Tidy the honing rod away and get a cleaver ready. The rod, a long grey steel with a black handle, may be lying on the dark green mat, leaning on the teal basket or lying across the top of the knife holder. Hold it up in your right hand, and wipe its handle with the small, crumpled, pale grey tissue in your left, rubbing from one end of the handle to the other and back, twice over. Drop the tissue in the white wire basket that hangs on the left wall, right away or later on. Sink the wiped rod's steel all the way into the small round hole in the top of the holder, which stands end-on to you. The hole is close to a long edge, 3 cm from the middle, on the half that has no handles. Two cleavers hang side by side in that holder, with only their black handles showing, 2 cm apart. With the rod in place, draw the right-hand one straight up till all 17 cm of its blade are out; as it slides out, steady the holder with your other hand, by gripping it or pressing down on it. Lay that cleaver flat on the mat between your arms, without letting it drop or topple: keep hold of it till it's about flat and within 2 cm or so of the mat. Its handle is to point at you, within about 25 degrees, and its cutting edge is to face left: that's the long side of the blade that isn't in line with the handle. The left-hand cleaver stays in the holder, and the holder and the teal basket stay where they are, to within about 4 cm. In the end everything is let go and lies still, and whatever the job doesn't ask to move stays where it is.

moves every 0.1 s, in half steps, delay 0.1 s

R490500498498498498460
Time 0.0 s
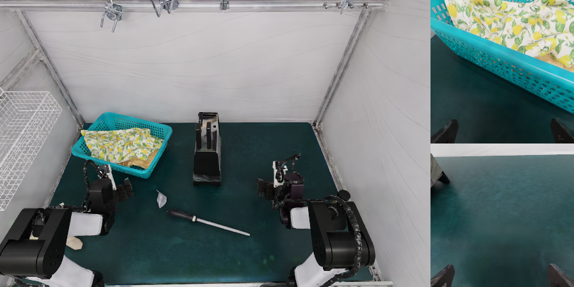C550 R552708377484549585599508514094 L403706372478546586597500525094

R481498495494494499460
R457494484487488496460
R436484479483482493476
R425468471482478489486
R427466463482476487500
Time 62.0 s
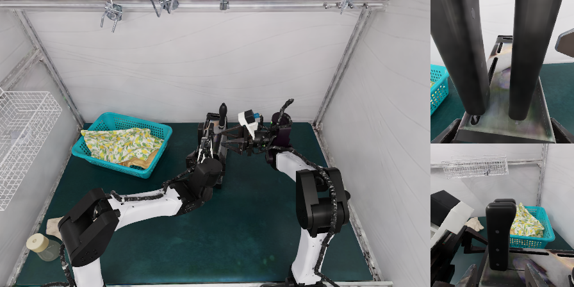C550 R504655383400501505505505600048 L492671381504525597600501495085

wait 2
R494502501
R488504500
R475508498502502498500
R465512497
R462512500
R464512504502506498500
R471510507502506498500
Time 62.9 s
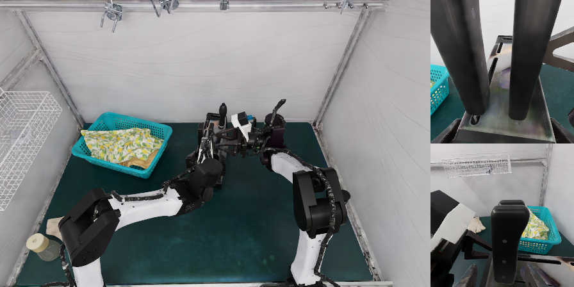C550 R498656381400502504504505600048 L492671381504525597600501495085

R481510509502506498500
R485508510502506498500
R485506508
R479504507
R476504504
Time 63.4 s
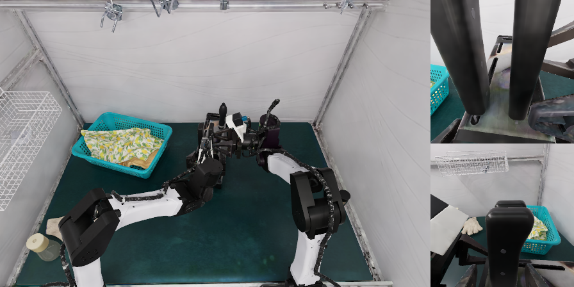C550 R495657382400503507507505600048 L492671381504525597600501496085

R474504502
R474504500
R475504498
R477506497
R479506497
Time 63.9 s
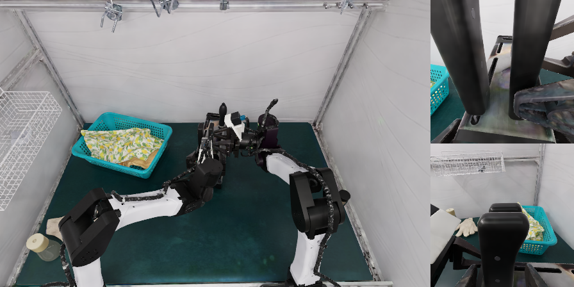C550 R494657383401503510510504599048 L492671381504525597600501496085

R479506495502494500500
R479508495502494500500
R481508495502494500500
R483508497500494500500
R487512496
R489514496
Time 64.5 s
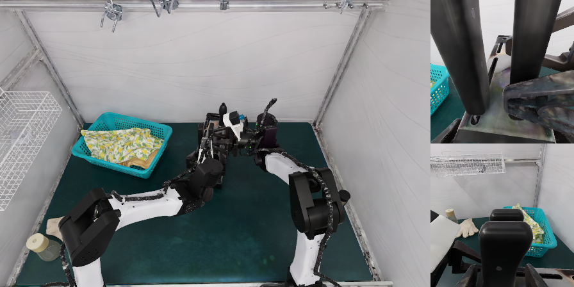C550 R493655383400502510510503599048 L492671381504525597600501496085

R491516497
R491516497
R493516497
R493516497496496499493
R494518499496496499493
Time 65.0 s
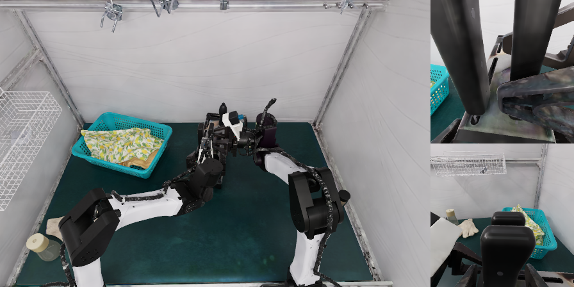C550 R492655383400502509509502600047 L492671381504525597600501496085

R496516499
R500516500
R502514500
R502514500
R500514500496500499460
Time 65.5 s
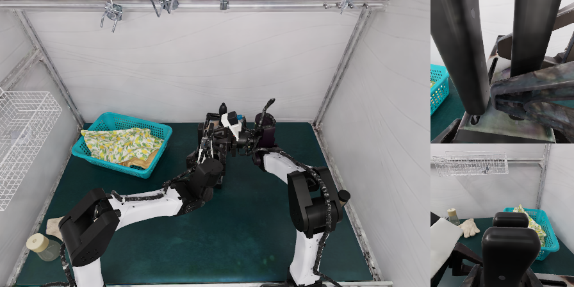C550 R491655383400502507507501600041 L492671381504525597600501496085

R500514500496500499460
R507512505496502499470
R507512505494504499471
R507512505494502499471
R507512503496502499490
R507510503
R507510503
R507510503
R507510503
R507510503
R507510503
R507510503
R507510503
R507510503494502499490
R507510503494502499490
R507510503496502499490
R507510503494502499490
R507506503494502499490
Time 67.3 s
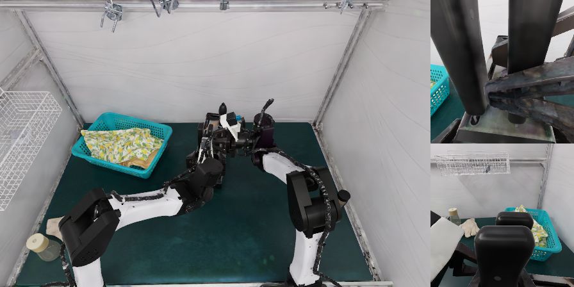C550 R490656382400502506506501600030 L492671381504525597600502496085

R507502503494502499490
R507490503494502499490
R507478505494502499490
R505456505496502499490
R505432505
R507404503
R506376501
R508348497507502505490
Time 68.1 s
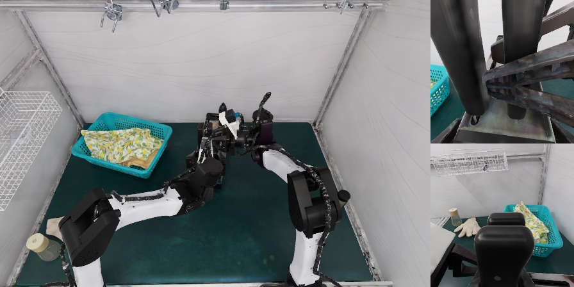C550 R490655384400506507507508599030 L492671381504525597600502496085

R508356489511500506490
R510344484515500508490
R509360480517500507490
R510338476519500507490
R510352474522500509490
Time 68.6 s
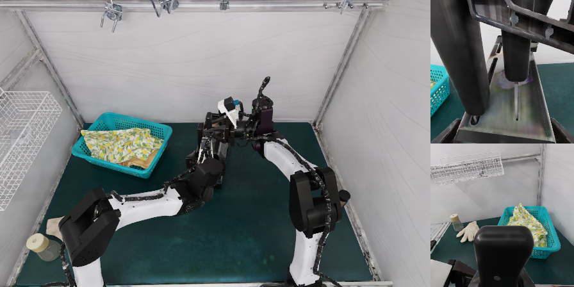C550 R490647386401507507508513599030 L492671381503525597600502496085

R512362472522498509490
R512348470524498509490
R514352470524498510490
R514358470524498510490
R514350470526498510490
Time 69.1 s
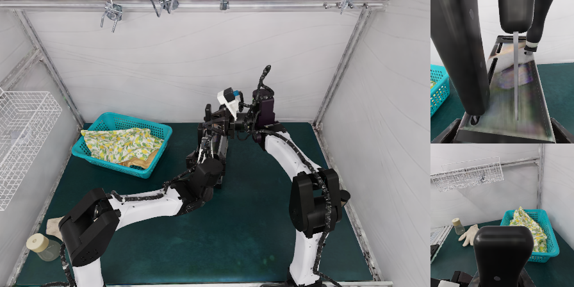C550 R489639387401508507508514599030 L492671381504525597600502496085

R514358470526498508490
R513362468526498510490
R514358470526500508490
R514348472526500508490
R514350470526500508490
